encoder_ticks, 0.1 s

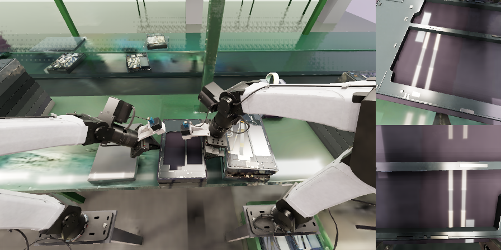R joints 36 92 62 -51 -12 -51, 229 -96 78, 1 26 -96, 100 -2 1, 95. L joints -27 82 38 -15 36 43, 232 81 73, 11 -71 -69, -99 -16 1, 0. Camera -71 -17 557, 64 -3 -77, -3 -100 1
2461,3090,2757,1468,1913,1464,95,1740,2979,2481,1877,2455,2536,0

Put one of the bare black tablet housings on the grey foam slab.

2458,3069,2802,1440,1861,1460,95,1741,2947,2524,1804,2471,2550,0
